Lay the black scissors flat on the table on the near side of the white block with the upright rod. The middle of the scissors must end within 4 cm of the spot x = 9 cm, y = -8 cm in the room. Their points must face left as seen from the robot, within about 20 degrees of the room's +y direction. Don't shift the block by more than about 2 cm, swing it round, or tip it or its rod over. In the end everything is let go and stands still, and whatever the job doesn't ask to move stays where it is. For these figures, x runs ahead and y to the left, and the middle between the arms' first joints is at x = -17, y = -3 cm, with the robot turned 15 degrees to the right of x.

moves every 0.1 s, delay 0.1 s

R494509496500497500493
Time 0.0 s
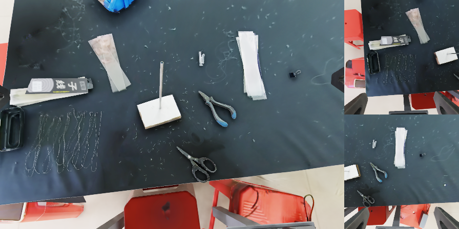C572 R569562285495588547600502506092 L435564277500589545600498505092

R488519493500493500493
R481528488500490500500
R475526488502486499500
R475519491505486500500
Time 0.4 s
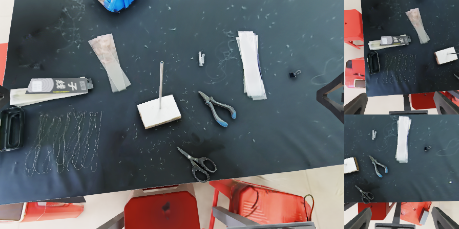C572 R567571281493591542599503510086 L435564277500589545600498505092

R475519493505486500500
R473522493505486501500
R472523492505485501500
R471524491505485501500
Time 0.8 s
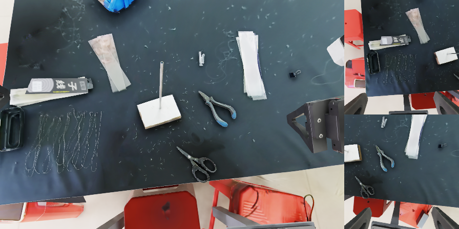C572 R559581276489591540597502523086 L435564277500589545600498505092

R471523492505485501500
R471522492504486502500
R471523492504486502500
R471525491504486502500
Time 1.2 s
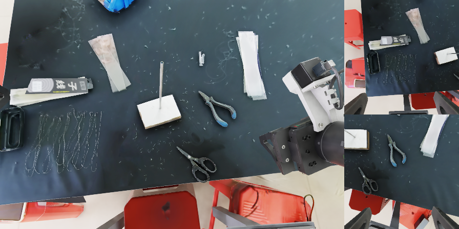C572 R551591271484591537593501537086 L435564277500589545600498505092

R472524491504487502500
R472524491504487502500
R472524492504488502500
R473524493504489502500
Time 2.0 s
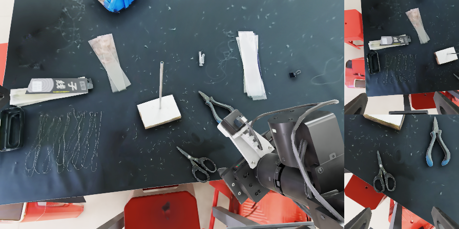C572 R535613261473592528576503565086 L435564277500589545600498505092

R481521499504493502500
R483518500504494502500
R485515500503495501500
R489510502503497501500
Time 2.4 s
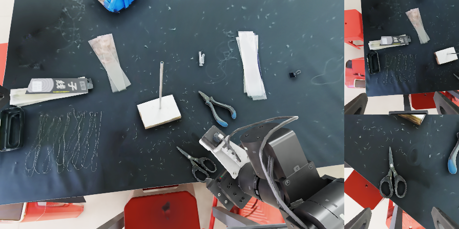C572 R529621258470592526569502572086 L435564277500589545600498505092

R491509502503497501500
R493508502503498501500
R493509501502498501500
R494508500502498501500
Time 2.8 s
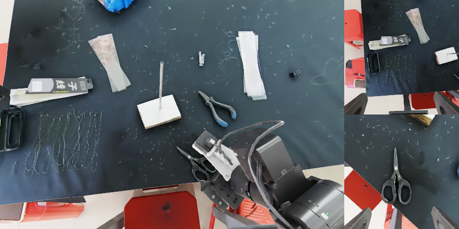C572 R527624258468591526566502575086 L435564277500589545600498505092

R494507500501498501500
R494507500501497501500
R494506500501497500500
R495505500
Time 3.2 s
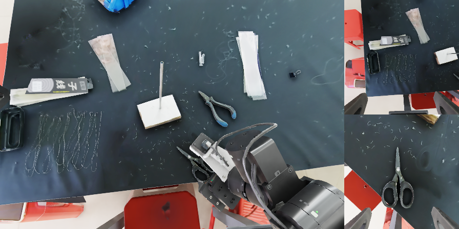C572 R526626257467591526565502576086 L435564277500589545600498505092

R496502500
R498501501
hold
hold
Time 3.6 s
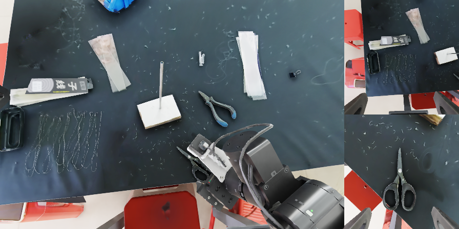C572 R525627257467591525564502577086 L435564277500589545600498505092

hold
R498508499
R497513498500499501500
R497513498
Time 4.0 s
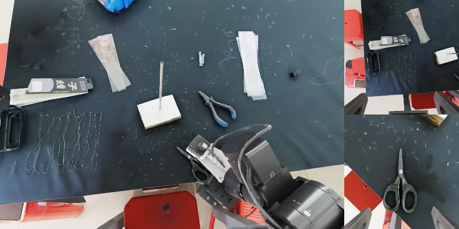C572 R525628257467591525563502578086 L435564277500589545600498505092

R497510500
R495506502
R496507502
R497506502
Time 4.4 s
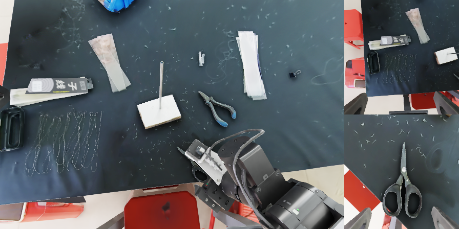C572 R524633256467591524562502579086 L435564277500589545600498505092

R497506503
R497506503
R498505502
R498503502
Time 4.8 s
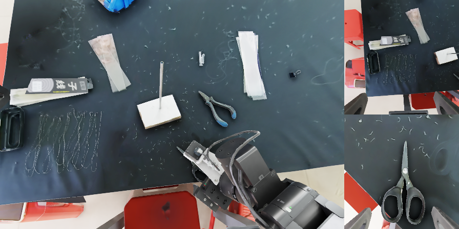C572 R524635256466591524561502579086 L435564277500589545600498505092

R498502502
R498501502
hold
hold
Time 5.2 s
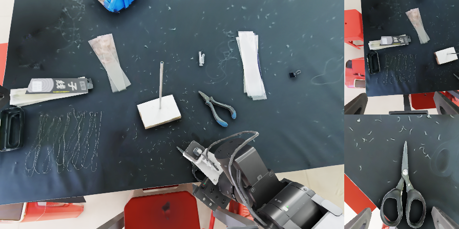C572 R524636256466591525561501579086 L435564277500589545600498505092

hold
hold
hold
R500501500499501501460
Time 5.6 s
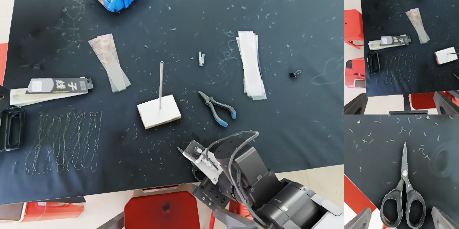C572 R523636256466590525562502578086 L435564277500589545600498505092

R500501500498500501460
R501501500499500500460
R501500500499500500460
R500500499499499500460
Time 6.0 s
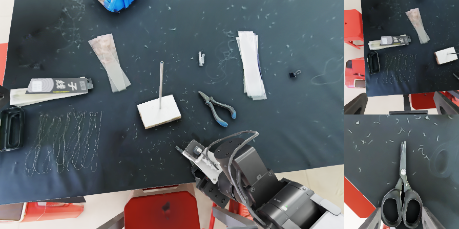C572 R523636257466590525562502578056 L435564277500589545600498505092

R501500499499500500460
R499494500
R498488501
R496478504
R493467507
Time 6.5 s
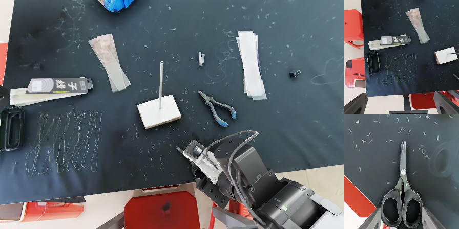C572 R524636256466591525562502578056 L435564277500589545600498505092

R491464510
R492467509
R496480503
R499488499
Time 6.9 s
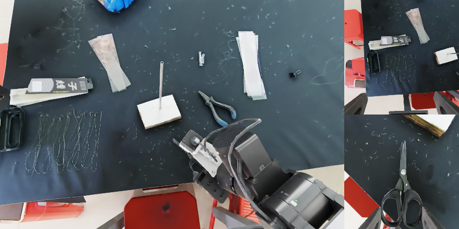C572 R521627260465590526562502578056 L435564277500589545600498505092

R500493498
R500493500
R498492501
R498491502
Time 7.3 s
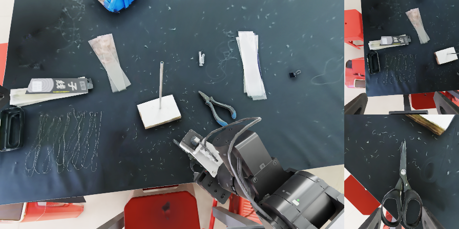C572 R521627259466591524562502578056 L435564277500589545600498505092

R498492502
R498494502
R499497500
hold
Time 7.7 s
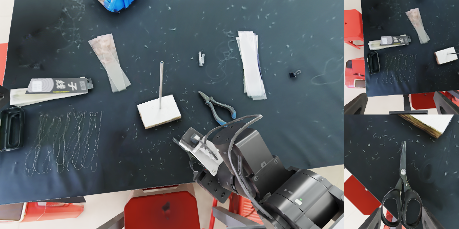C572 R521625260466591525563502578056 L435564277500589545600498505092

hold
hold
R499498501
R499498501
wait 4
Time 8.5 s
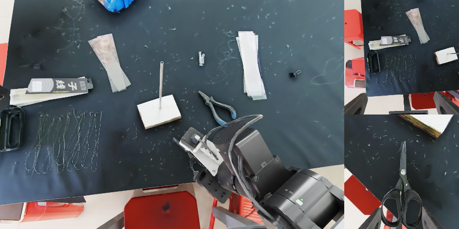C572 R521625260466591525563503578056 L435564277500589545600498505092

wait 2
R497499503500494500490
R494498506500490500490
R490498510500483500490
R488501512499477499490
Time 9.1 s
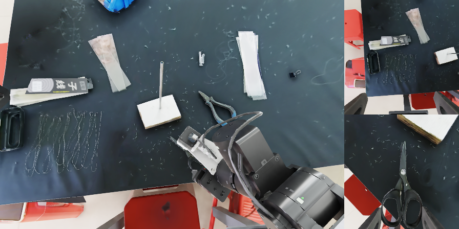C572 R519623261464590524559502581056 L435564277500589545600498505092

R487503514499473499490
R485503514499471499490
R485506513499470500490
R485509512499469500490
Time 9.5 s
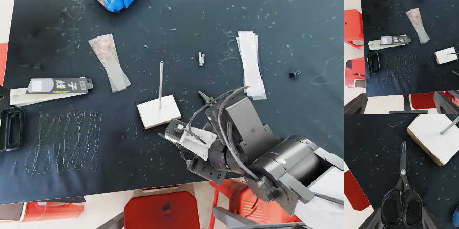C572 R515622268460590516539501592056 L435564277500589545600498505092

R487513510498469500490
R488515508498468500490
R490518506498468500490
R491520504498469500490
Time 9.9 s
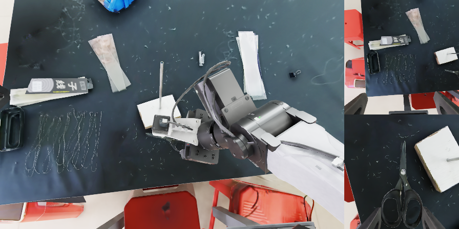C572 R509624274458591506511499599056 L435564277500589545600498505092

R496517498497477500490
R499518495496479500490
R501518494495480500490
R501519495495482500490
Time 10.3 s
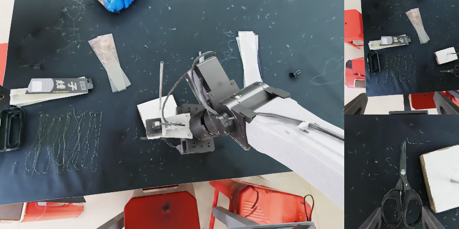C572 R506627277458591498488497599056 L435564277500589545600498505092

R503519492494484500490
R504518490494486500490
R505517490493488500490
R505517490493491500490
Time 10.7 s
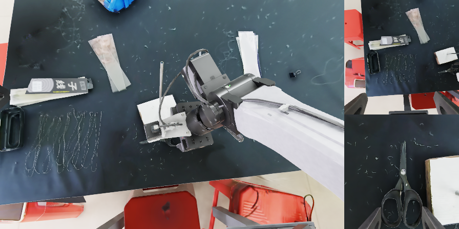C572 R505631278459591492473496596055 L435564277500589545600498505092

R506517489493495499490
R506517489493497499490
R505515489493498500490
R505514489493499500490
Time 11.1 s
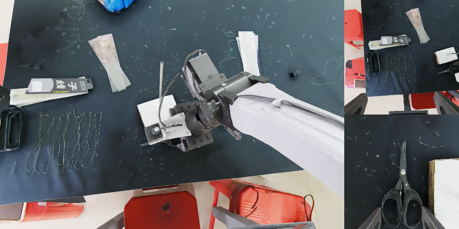C572 R505633278459591490468496595055 L435564277500589545600498505092

R505513489493499500490
R505513490493499500490
R505513490493499500490
R505513490493500500490
R505510490494500500490
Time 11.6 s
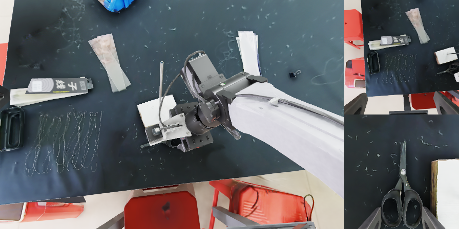C572 R505634278459591489467497594055 L435564277500589545600498505092

R504507491496500500490
R503505492497500499490
R503504494
R502502497
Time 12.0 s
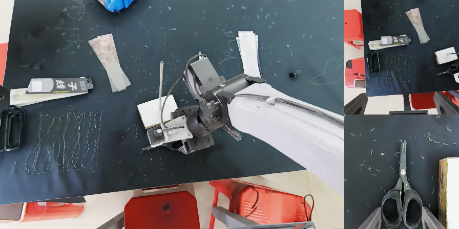C572 R506635276459590486467500594055 L435564277500589545600498505092

R502502498
R501501498
hold
hold
R501500499499500500518
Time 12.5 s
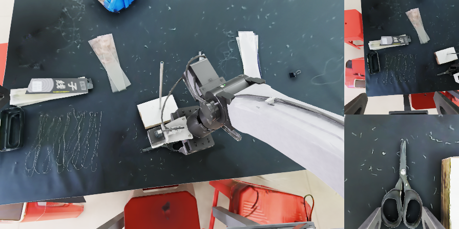C572 R506636276459590485467501594055 L435564277500589545600498505092

R501499499499500500518
R501499499499500500516
R501498499
R500493500
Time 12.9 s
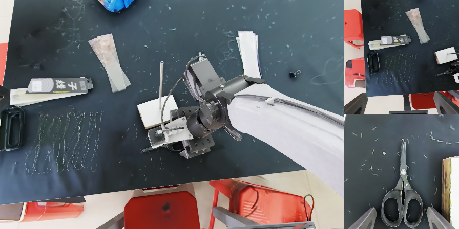C572 R507636276459590485467501594072 L435564277500589545600498505092

R500488500
R503474502
R506460504
R512446507503500501500
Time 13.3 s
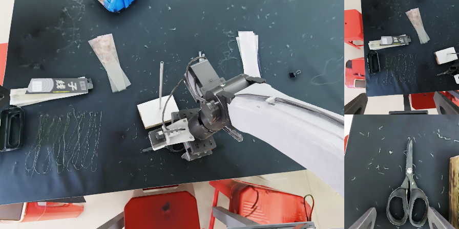C572 R508635274461590481468506594072 L435564277500589545600498505092

R518436508505499502500
R519441505504499502500
R518452500503498501500
R511468496
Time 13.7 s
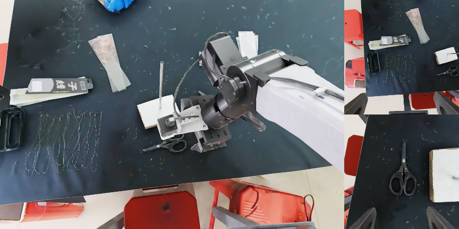C572 R513621277460590484469503595072 L435564277500589545600498505092

R505478496502497501500
R501483500503498501500
R500483504504499502500
R499483505505499502500
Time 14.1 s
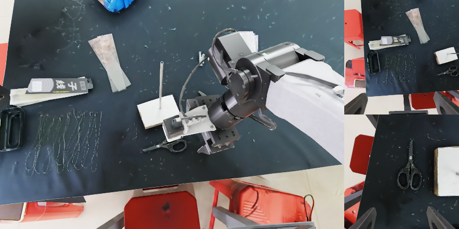C572 R516618275462590480468507594072 L435564277500589545600498505092

R498483506505500502500
R498485506505500502500
R499491503503500502500
R500497501
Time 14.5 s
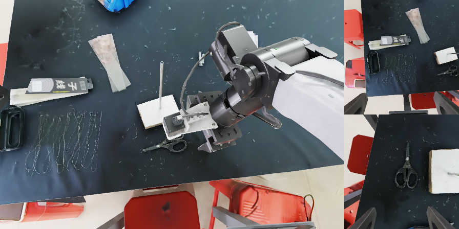C572 R515614276460590484467502594072 L435564277500589545600498505092

hold
hold
hold
hold
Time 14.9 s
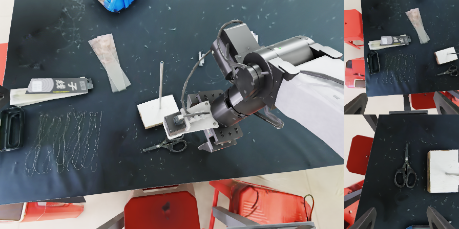C572 R515614276460590484467502594072 L435564277500589545600498505092

hold
hold
hold
hold
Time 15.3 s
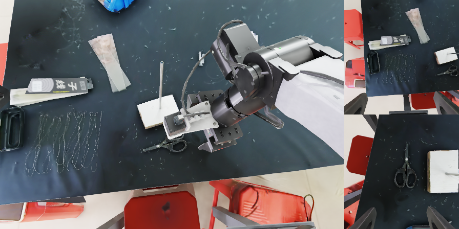C572 R515614276459590484467502594072 L435564277500589545600498505092

hold
hold
hold
hold
